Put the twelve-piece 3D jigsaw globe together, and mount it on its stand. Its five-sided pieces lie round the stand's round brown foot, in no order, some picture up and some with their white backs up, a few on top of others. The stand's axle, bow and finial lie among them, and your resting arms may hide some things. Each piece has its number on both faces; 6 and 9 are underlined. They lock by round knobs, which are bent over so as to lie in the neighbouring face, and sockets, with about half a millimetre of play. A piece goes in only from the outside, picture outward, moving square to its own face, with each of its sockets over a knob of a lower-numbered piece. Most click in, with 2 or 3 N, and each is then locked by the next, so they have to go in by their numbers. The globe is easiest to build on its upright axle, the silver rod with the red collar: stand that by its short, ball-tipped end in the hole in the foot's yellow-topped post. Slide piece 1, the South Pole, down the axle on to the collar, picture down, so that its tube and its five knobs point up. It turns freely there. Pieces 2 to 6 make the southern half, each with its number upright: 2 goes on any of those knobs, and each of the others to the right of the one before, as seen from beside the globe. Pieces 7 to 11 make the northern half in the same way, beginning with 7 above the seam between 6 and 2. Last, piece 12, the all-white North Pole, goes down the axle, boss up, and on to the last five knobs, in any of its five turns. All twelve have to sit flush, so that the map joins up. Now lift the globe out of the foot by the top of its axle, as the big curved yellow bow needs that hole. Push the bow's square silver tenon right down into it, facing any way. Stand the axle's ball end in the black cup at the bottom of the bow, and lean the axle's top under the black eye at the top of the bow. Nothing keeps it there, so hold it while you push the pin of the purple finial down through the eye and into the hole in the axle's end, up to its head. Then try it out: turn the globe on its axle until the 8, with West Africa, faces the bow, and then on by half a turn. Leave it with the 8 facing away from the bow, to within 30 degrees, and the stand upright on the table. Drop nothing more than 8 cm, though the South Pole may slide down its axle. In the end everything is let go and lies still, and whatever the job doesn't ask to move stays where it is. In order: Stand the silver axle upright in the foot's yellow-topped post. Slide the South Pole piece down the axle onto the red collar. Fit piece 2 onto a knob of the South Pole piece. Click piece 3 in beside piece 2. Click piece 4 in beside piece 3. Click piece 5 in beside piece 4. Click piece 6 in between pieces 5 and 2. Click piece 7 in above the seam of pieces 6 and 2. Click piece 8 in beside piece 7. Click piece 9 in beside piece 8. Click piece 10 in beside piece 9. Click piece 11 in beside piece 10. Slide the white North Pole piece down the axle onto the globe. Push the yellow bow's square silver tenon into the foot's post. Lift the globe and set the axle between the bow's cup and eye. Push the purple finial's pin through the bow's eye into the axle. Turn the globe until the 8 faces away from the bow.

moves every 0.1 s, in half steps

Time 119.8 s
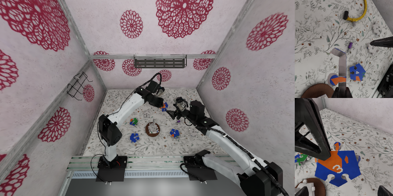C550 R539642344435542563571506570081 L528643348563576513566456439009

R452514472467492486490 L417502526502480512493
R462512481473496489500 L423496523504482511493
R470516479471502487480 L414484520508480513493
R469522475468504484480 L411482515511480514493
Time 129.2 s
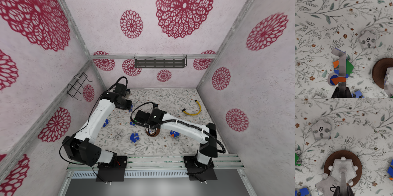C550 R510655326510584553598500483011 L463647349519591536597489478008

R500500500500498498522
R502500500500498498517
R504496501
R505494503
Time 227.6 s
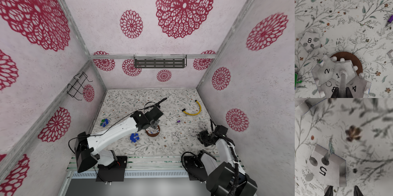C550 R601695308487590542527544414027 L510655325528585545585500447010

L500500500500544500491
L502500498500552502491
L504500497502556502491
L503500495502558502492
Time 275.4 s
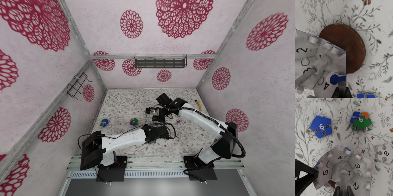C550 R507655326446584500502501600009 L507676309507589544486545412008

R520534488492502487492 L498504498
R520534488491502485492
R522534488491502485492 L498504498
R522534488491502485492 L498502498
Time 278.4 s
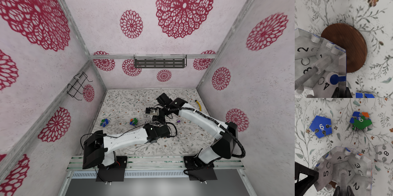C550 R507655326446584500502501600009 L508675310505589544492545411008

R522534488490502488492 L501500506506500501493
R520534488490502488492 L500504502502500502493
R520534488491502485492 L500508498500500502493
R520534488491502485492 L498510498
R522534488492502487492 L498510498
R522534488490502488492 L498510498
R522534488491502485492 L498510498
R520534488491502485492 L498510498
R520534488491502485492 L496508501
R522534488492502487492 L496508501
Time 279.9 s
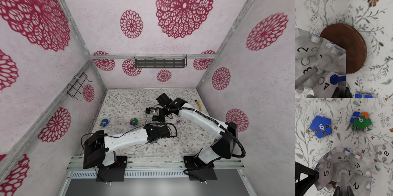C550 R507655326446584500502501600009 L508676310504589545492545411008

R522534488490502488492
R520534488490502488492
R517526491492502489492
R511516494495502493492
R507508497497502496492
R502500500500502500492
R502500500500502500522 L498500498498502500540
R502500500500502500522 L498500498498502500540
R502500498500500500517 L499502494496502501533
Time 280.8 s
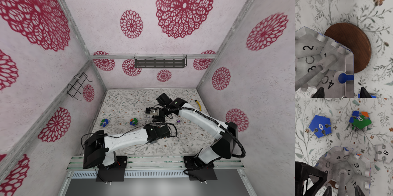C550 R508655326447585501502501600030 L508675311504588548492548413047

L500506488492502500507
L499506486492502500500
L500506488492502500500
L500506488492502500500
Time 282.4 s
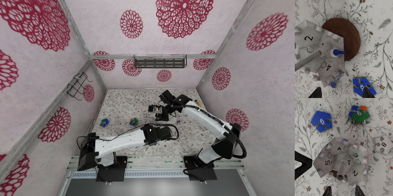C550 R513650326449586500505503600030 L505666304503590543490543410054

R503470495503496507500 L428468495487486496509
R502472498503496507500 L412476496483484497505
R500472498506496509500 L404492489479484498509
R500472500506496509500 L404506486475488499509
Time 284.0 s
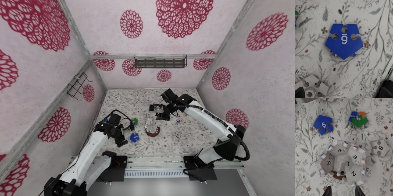C550 R513646325446584501502500600030 L458678301531595509541495409093

R500506500 L525516512510506468500
R500506500 L531516513510508478500
R500506500 L531516514509508484500
R500504500 L527512515508504486500
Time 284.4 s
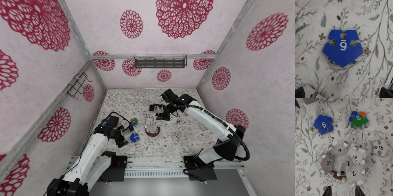C550 R513646325446584501502501600030 L459682302538592511539494408093

R500504502 L525510514506502489500
L525510512504502489500
L522510510502502489500
L522512510502500489500
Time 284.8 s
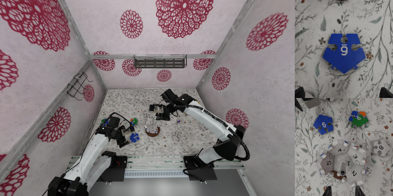C550 R513646325446584501502501600030 L461684303540591513538496408093

L520508508502500491500
L518502507502500491500
L516498507500500492500
L513496506500500492500
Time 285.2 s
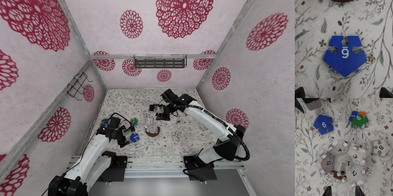C550 R513646325446584501502501600030 L462685303541590514538497408093

L513496504499500494500
L513496504499500494500
L511498502
L507498503
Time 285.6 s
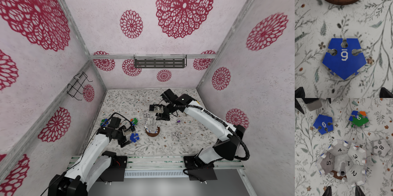C550 R513646325446584501502501600030 L463685303543590513538495408093

L504496501
hold
hold
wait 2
L509516502
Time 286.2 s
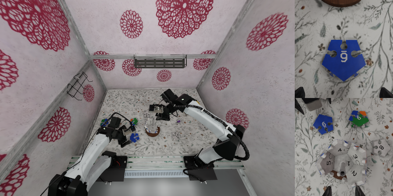C550 R513646325446584500502501600030 L463685304543589513538495408093

L515528505
L517538505
L513538506
L508530511
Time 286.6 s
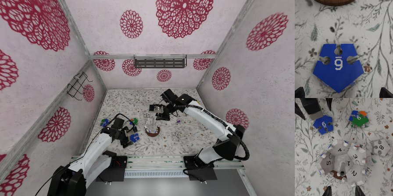C550 R513646325446584501502501600030 L467690303544589509536492407093

L505524513504496501500
L503520514505496503500
L502522512
L501522508
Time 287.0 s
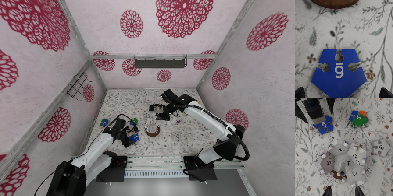C550 R513646325446584501502501600030 L468692304545589510536492407093

L500524508503496504500
L495520507503496506500
L493516507503496506500
L493510505503496506500
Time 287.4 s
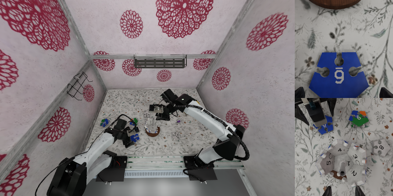C550 R513646325446584501502501600030 L470694304546588510537492407093

L491510504503496506500
L488510502501498506500
L488510502501498508500
L490508502501498506500
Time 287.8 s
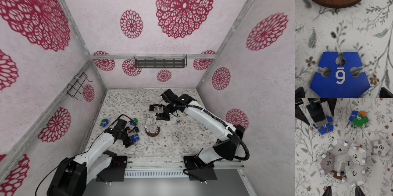C550 R513646325446584501502501600030 L469695304545589511538492408093

L492506501
L494504501
hold
hold
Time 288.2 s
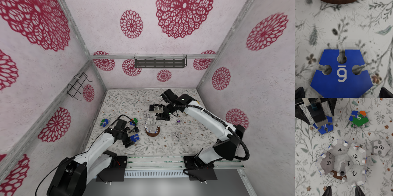C550 R513646325446584501502501600030 L468696304543589512538493408093

hold
L504502501
L507504503
L507506505
L507510503
L509512502
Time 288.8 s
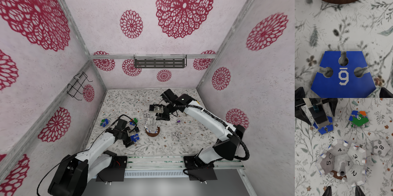C550 R513646325446584501502501600030 L469697305543590511538493408093

L509512502
L509506502
L507502503
L504500501
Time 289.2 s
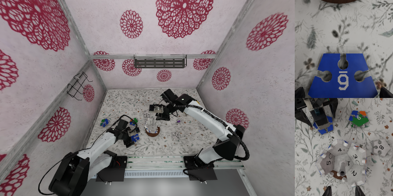C550 R513646325446584501502501600030 L470698305543590512538494408093

hold
hold
hold
L502500500502500500460
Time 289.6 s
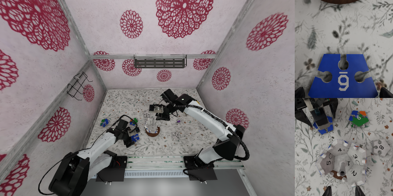C550 R513646325446584501502501600030 L470698305543589512538494408087

L502500500502500500460
L500498500502500500460
L500498500500500500460
L500498500500500500460
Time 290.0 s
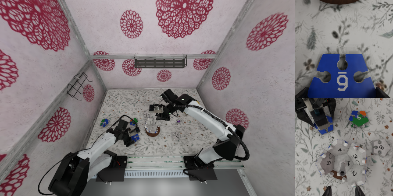C550 R513646325446584501502501600030 L470698305543589512538494408080

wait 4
R502462512507508495500 L498476502
R506424523516518487500 L498452502500498500490
R515392528523528483500 L494426522500492502490
R530386521525534479500 L490410543501488504490
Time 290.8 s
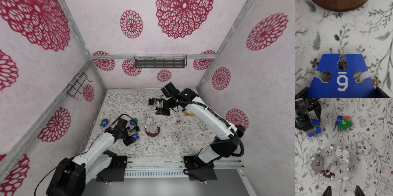C550 R513633332448584515511489599030 L470691307543589514539495408080

R536426507514532477500 L478420555497482505490
R536462506508530476500 L468434557491478508490
R531490504502526477500 L463448554489478508490
R523502504500522480500 L463448552491480508490
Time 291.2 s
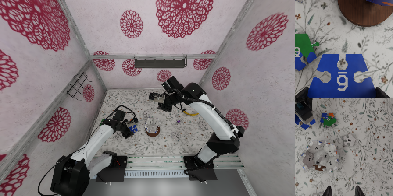C550 R516623334458586528522479595030 L466680317539590517549495413080

R514498508503520485500 L460446556493480507490
R510496508506518489500 L458446557493480507490
R497502519508520488500 L453446556493480507490
R487508529512522488500 L449446552493480507490
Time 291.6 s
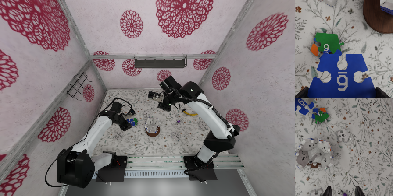C550 R516623337465587534528475593030 L460672327534592520559495419080

R480514536512524488500 L448448550493480507490
R474530544514528487500 L444450549491480508490
R465534551519530490500 L441452546491480508490
R460536556521530492500 L439454542491480508490
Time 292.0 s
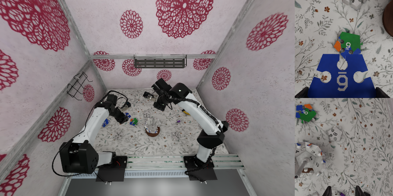C550 R512629343476588542536468588030 L452663337529593522568496427080

R452542558523530492500 L436454538491480508490
R450548558525530491500 L432456537489478508490
R450546556527530493500 L431458535489478508490
R451540552530530496500 L426460530489478508490
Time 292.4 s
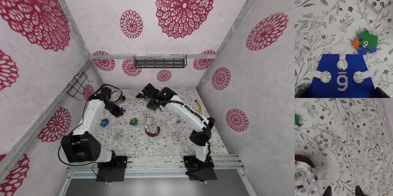C550 R504638351487585551543458580030 L442656345523595523576497435080

R452540548532530496500 L423462523489478506490
R454542545532530496500 L422464521489478506490
R452548539532530498500 L419466515489478506490
R454548537532530498500 L419468513487478505490
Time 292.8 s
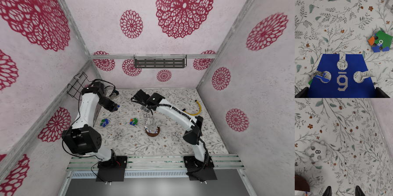C550 R497647356496578562549447569030 L430650350517596523584498445080

R457544532535530500500 L416470510487478505490
R453546529539530501500 L443482502489484504490
R450548526543532502500 L472494491490492502490
R461536520537526501500 L491502485492498500490
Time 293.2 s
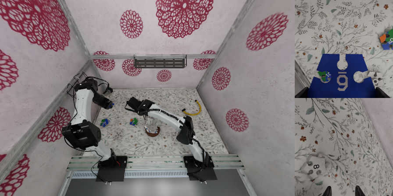C550 R489658359505569572555438556030 L422647352513597521588498453080

R462542513539526503500 L495500493494500499490
R463540511543528504500 L495500497
R471524509540524507500 L496498499
R467536498544524506500 L494500501
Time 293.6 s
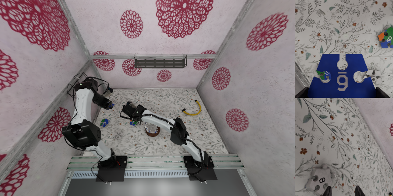C550 R483667360512558581559430541030 L422646351514597519588497453080

R466542492548524507500 L496500501
R477526494540520507500
R477538486542520506500
R478540480548522507500
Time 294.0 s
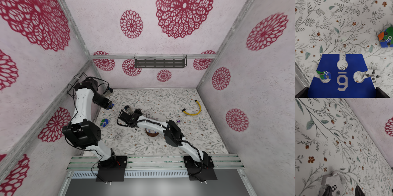C550 R478675359517545588563427525030 L422647351514597519588496453080

R485524486542518506500 L512482522508504500490
R492512487531514504500 L526464542514506501490
R500490492521510504500 L539450558521508502490
R504474499517508505500 L536464542514508501490
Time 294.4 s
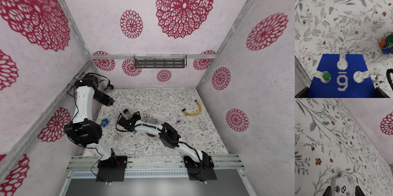C550 R476680357520536591564425516030 L424641357513596526586502449080

R504476497515506503500 L542466537512506500490
R504478499513506502500 L542464539514504497490
R506482497511506502500 L552454549518504497490
R506488499506504501500 L562448549520506496490
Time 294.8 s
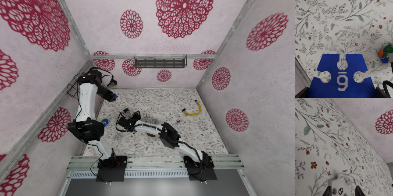C550 R477678357522532592566426510030 L430635364513593533584507446080

R504492497 L566448549520506496490
R502496498 L563456543518504497490
R500498498 L567478544514502499490
L572496546509498502490
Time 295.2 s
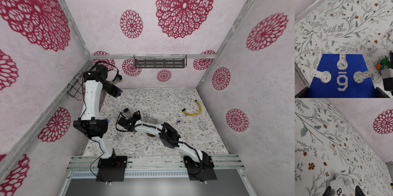C550 R477677358523531592566426509030 L441628370515590540581512442080

L552504537506496501490
L546522540503492506490
L542536537502486510490
L545548542501484514490
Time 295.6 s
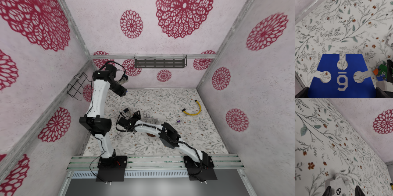C550 R477677357523531592566425509030 L448631373512591539581514442080

R498498498 L556564540499486516490
R498498498 L554572539499484518490
R498498498 L547572536502482520490
L547568534506480519490
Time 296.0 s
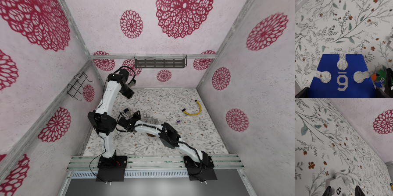C550 R477678357523531592566425509030 L459644376501594534580520444080

L549568532508482521490
L548566528510482521490
L551568521512482522490
L552566517515482524490
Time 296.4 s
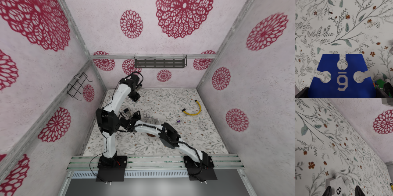C550 R477678357523531592566425509030 L468655377489594534579529446080

L552564515517482523490
L553564510519484523490
L550564505521484523490
L545560502521484523490
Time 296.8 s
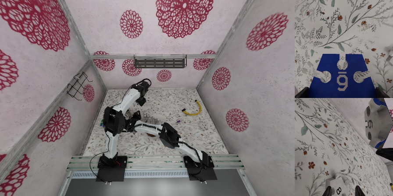C550 R477678357523531592566425509030 L477665376477590536576540449080

L532540506519486517490
L523532506521486514490
L516526501521488512490
L516526497519490513490
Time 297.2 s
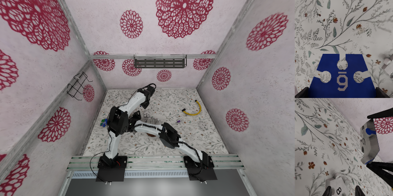C550 R477677357523531592566425509030 L482671375470586541574548454080

L516524497518492511490
L516520497516492509490
L512520498514492510490
L508518500514492510490
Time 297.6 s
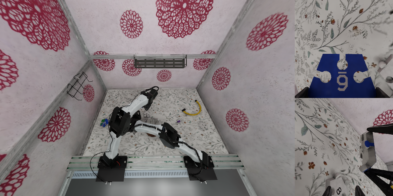C550 R477677357523531592566425509030 L485673374467584544573552456080

L506518499512492510490
L506520497512494510490
L505520495510494508490
L501516496509494506490
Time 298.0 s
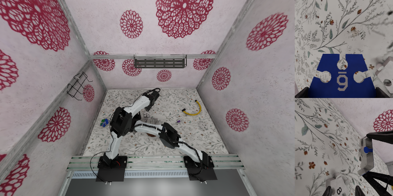C550 R477678357522531592566425509030 L487675373464581546572555458080

L500512500509494504490
L496508501507494505490
L496508501507494505490
L496508501507496505490
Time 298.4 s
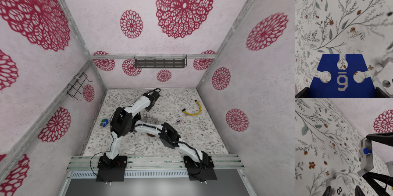C550 R477678357522531592566425509030 L487675373464581547572556459080

L496508501507496505490
L496506499505496505490
hold
hold
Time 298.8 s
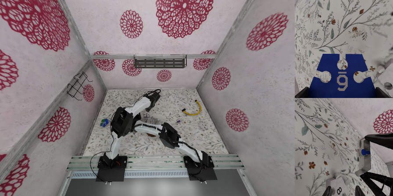C550 R477678357522531592566425509030 L487676373461579548572558462080

hold
hold
hold
hold
R524476522502498502500
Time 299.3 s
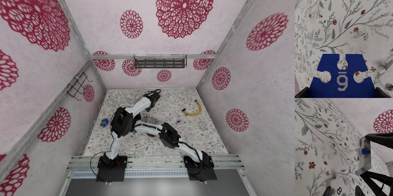C550 R477678357522531592565425510030 L487676373461578548572559463080

R549454546505498505500
R548452548505498507500
R532450553508500513500
R513474546508500513500
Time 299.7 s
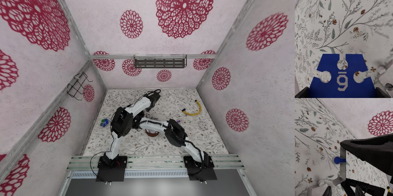C550 R484670363521530593567426508030 L487676373461578548572559462080

R504506532
R503520526
R502518524
R507522525
